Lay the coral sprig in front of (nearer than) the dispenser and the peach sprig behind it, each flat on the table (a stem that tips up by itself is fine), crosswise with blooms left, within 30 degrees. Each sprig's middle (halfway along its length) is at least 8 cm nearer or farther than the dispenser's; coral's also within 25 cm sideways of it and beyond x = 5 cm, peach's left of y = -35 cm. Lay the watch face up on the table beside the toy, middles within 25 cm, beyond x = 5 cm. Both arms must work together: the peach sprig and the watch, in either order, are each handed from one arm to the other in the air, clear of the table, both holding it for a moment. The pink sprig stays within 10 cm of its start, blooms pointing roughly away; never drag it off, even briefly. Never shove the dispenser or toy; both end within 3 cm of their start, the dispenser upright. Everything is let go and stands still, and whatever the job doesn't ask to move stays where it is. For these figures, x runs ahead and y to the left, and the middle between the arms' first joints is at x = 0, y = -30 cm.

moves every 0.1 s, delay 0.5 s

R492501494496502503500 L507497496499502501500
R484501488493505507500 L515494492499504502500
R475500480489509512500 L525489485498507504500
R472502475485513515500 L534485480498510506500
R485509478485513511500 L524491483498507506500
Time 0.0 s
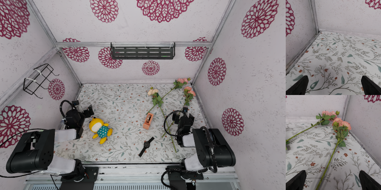C550 R574680354532529590595489470090 L390672363480530593597496523090

R489517472481515511500 L524495482496507506500
R487522467478516511500 L526500480494508507500
R487514472483513509500 L524500482495507506500
R485506472485514510500 L526497480495508507500
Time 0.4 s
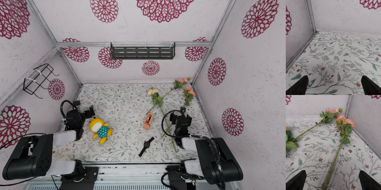C550 R567677351529535589595495471090 L395670360484530594598497518090

R486508468483516511500 L527500479494508507500
R488505473486514509500 L523501481494507507500
R486505471486515510500 L524501480495507507500
R485509467483516510500 L526503478494507508500
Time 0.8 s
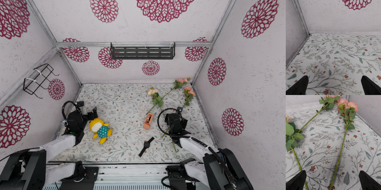C550 R558679346530552580593502464090 L405665355492530595600501508090

R487508472485513507500 L522502482495506507500
R484506471485513509500 L523501481495506507500
R482506467483514510500 L524501480495506508500
R484505472486511508500 L521499484496505507500
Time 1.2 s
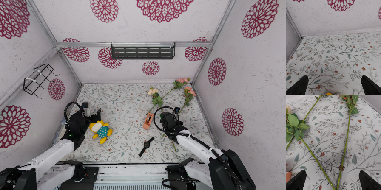C550 R551679340529566570589508455090 L414662350500531595600506498090

R481504471485512510494 L523494483498506507491
R480505468483513511494 L524491483498506507491
R482504473485511508500 L521489487499505506495
R480503471484511509494 L523488486499506506490
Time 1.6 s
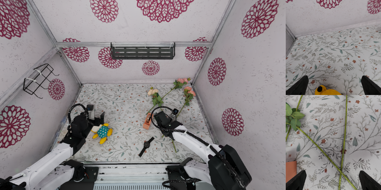C550 R544681334528577557583510445090 L423662345507536593599512488090

R479504468482512510494 L524490484499506507490
R483503472485510508500 L520492486500505505494
R479502471484511509494 L523491485500505505490
R477503468483512510494 L524491485499505506490
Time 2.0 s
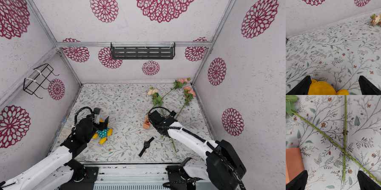C550 R536681327522587544576513437085 L433663338515540590596517477081

R480501473485510508500 L522490487500504504495
R479502471484510509494 L523491487500504504490
R479501470483510509494 L522495486499504504490
R481501473485509507500 L520494488499503504495
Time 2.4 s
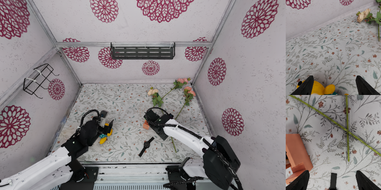C550 R528682321514594531569513429078 L443662333521543588592522467069

R481501474485509506494 L519493490500503503491
R484501476486508505494 L514493492500501502491
R486500478487507505500 L514494493500502502495
R489500480489506504500 L512493494500501501500
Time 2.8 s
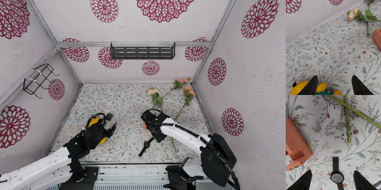C550 R520682315504598518561512422070 L451661328526546585587527459055

R491499482490506503500 L510493496501500501500
R492499484491505501500 L508493497501500500500
R494500486492504501500 L506493498501500500500
R495500487493504500500 L505492499
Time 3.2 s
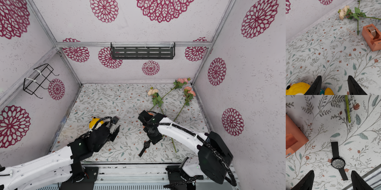C550 R513683310495600506555508417063 L458662323530549582583530452044

R496500487493503500500 L507491499501500500500
R496500488494503500500 L507492499
R498500491495502499500 L505492500
R500500493496502498500 L502492500
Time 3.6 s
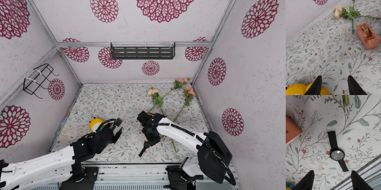C550 R509683306489599500551505414063 L462662321531550580580531449044

R501501494497501498500 L500492501
R501501495497501497500 L500491502
R502501495497501497500 L501491502
R502500495498501497500 L501491502
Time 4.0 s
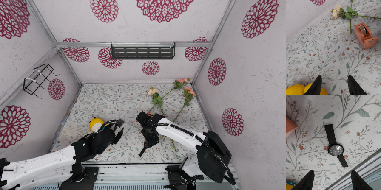C550 R507682304486599496548503413063 L464662320532551580579532448044

R503500495498500497500 L501492502
R503499496 L500496501
R503500498
R503500499
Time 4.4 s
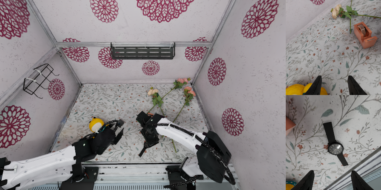C550 R506683304485599495548503412063 L464662320532551580579532448044

R502501499
hold
hold
hold
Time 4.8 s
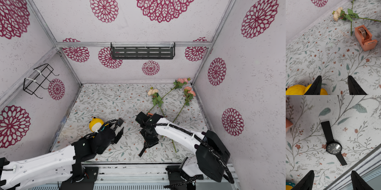C550 R506683303487599493547501412063 L464660320532550581580532449044

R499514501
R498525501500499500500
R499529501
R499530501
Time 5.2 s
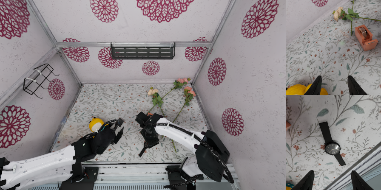C550 R507683302488599493547499412063 L464660320531550581580532449044

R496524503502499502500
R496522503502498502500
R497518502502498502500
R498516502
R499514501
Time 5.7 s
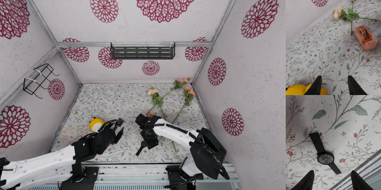C550 R507689302489599491548497412063 L464660320531550581580532449044

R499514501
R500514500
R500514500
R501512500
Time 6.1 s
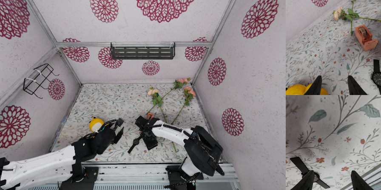C550 R506694302489599491548498412063 L464660320531550581580532449044

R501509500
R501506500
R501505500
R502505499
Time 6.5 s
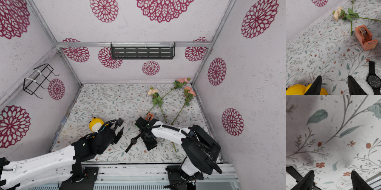C550 R506697302488599492548499412063 L464660320531550581580532449044

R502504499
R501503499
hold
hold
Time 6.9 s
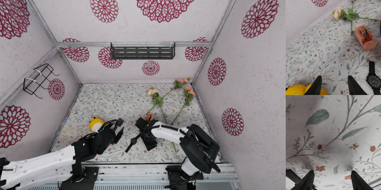C550 R505699303488599492548499412063 L464660320531550581580532449044

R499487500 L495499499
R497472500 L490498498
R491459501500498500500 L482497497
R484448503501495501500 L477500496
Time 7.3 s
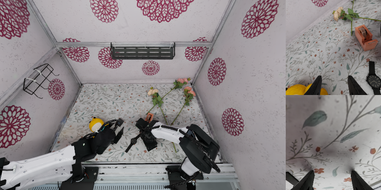C550 R506700302488599492548499413063 L464660320531550581580532449044

R488457502501496501500 L478506497498500503500
R494471498500489500500 L475513495497501506500
R498483496499483498500 L472515493496501507500
R493487498499478499500 L470514493496501506500
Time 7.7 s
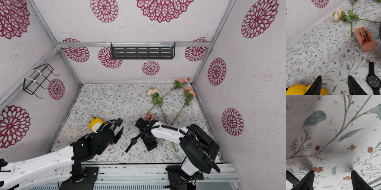C550 R506698302489599492549498413063 L463658320533548581581531450044

R487490502499475499500 L473513493496502505500
R486494502499474499500 L480516494496502506500
R486495502499473499500 L485519495496502507500
R485495502499472500500 L492519496496502506500
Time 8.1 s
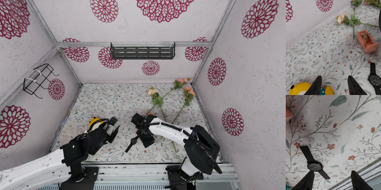C550 R500688304487599493555501417063 L458654319533546582582529451044

R484494502499472500500 L494518497496502505500
R484495503499472500500 L496517498496501505500
R485495502499472500500 L496516498497501504500
R486496502499472500500 L496515498497501504500
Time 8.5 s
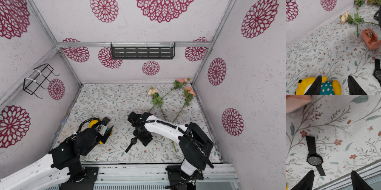C550 R496687305491599490573500432063 L450652318533545583583529451044

R486496502499472500500 L497514499498501504500
R488498502499473500500 L497511499498500503500
R490499502500474500500 L498506499
R493506502500481499500 L499503500
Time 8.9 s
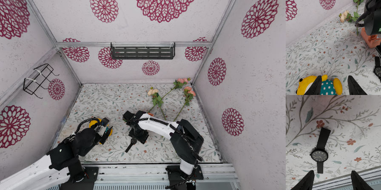C550 R491687306494599488589500455063 L449653318533546582582529450044

R493512502500489499500
R495509501500494500500
R495510502
R496510502
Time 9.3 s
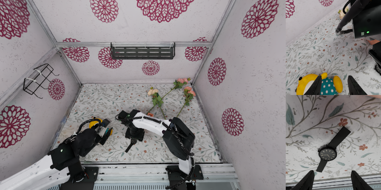C550 R486688307497599486598501480063 L448656317533549581580531449044

R498513501
R498511501
R498509501
R498508501
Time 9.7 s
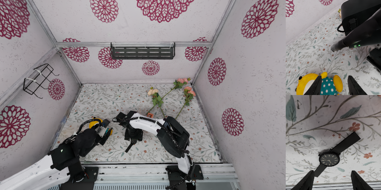C550 R485693307500599485600499492063 L448656317532549581580531449044

R498508501
R499509500
R499509500
R499506500
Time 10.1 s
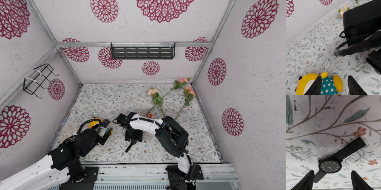C550 R485696308499599486600500493063 L448656317532549581580531449044

R498503501
R498502501
R498502500
R498502500
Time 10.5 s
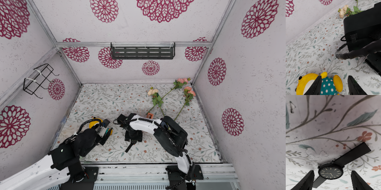C550 R484699308499599486600500493063 L448656317532550581580531449044

R498502500
R498502500
R498502500
R498502500
R498502500
R499502500
R499502500
R499502500
hold
R499502500499501499460
R499502500499501499460
R500502500499501500460
R501502500500501500460
R500502500500501500460
